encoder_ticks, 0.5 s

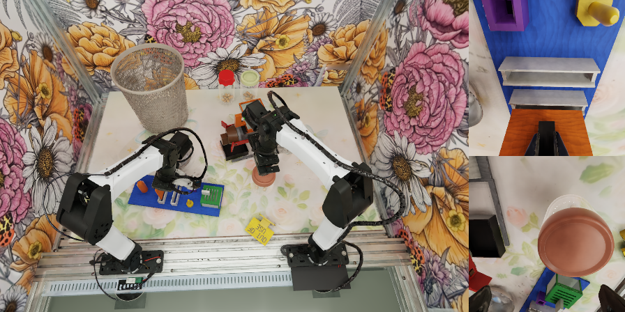R joints 33 97 90 -76 -1 111, 274 -124 173, 10 8 -99, -97 -20 -11, 95. L joints -31 93 65 -67 -13 69, 240 202 87, 6 22 -97, -98 19 -1, 14. Camera -155 -19 937, 51 -2 -86, -4 -100 0
2426,3147,3067,1183,2034,3311,95,1694,3105,2791,1287,1906,2836,14

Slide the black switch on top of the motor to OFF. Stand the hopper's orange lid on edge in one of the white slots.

2425,3154,3049,1125,2046,3312,95,1694,3105,2791,1279,1904,2837,0
